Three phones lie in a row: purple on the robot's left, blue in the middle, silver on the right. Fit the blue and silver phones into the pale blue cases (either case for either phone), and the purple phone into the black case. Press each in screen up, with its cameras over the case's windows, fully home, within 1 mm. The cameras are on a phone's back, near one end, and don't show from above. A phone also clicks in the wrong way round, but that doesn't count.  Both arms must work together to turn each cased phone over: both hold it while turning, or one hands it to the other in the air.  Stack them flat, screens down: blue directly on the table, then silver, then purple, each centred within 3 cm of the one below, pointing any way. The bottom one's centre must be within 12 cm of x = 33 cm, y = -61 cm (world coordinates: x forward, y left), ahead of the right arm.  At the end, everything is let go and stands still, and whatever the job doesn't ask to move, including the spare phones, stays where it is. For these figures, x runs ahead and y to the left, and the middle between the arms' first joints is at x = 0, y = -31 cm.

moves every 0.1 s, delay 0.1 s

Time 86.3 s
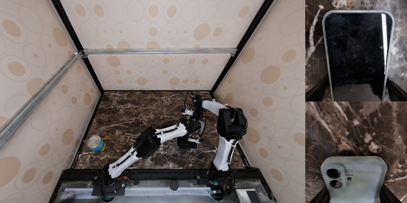C550 R585698362501600500553500585074 L560700318517599497486500401094

L501499499500500500460
L501499499500500500460
L500500499500500500460
L500499500500500500460
L500499500500500500460
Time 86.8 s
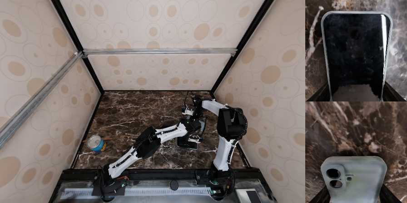C550 R585698362501600500553500585074 L560700318517599497486499401074

L500499500500500500460
hold
hold
R500500500500500500522 L499486500
R500500500500500500522 L497473501
R500500500500500500519 L489457503497492491490
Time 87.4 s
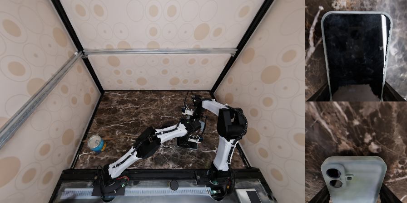C550 R585698362501600500553499585093 L559699318516599497486499401074

R500501498 L483442507496483482490
R500489498 L477435510494474471490
R500477497 L483423522495467459490
R493460496504505506500 L491421530496464451490
R485446492509510512500 L496425531496465447490
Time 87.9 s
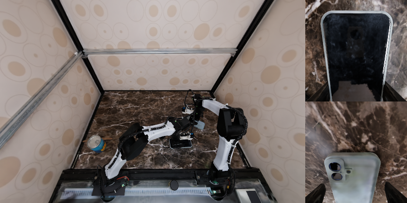C550 R585695363501600501554499584094 L543689316535593493515487402074

R474445487516517522500 L497426530495468445490
R466453483521521530500 L496424529494471444490
R460465482521523536500 L492415531495475441490
R455469492522523540500 L488406532496478438490
R451464500522521545500 L481398532498484437490
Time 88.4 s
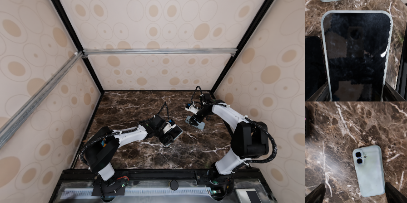C550 R576678353475594524573502569094 L530679323576565506544457421074

R449458503522518548500 L475392530501490437490
R447452502520512552500 L475393526506496443490
R446448501519508554500 L475397519510502449490
R444444498516500555500 L482408509514505460490
R443439495515493555500 L486422503516506469490
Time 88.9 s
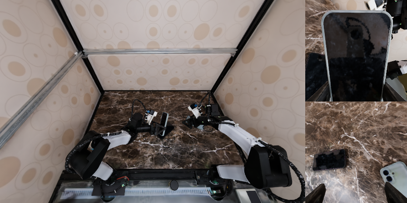C550 R561669349438563547577534554094 L518658334597517518525428436074

R440432491512484554500 L493443497515506479490
R438428485511477552500 L495460497513504486490
R439426480509469546500 L496469498512502491490
R442430474507464539500 L495473500512500493490
R451437471507464530500 L495475502512499494490
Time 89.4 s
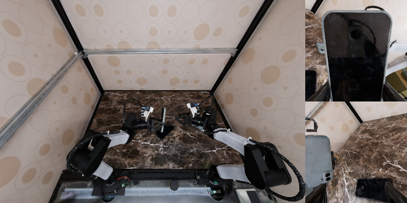C550 R540653346407515533534568565094 L517650333599504512511427433074

R460441471508466523500 L495476503512498494490
R474448477511474517500 L496478502511498495490
R483458480511481512500 L497481501509499496490
R492472483509488508500 L498484500507499497490
R496480487508493505500 L498487500506499497490
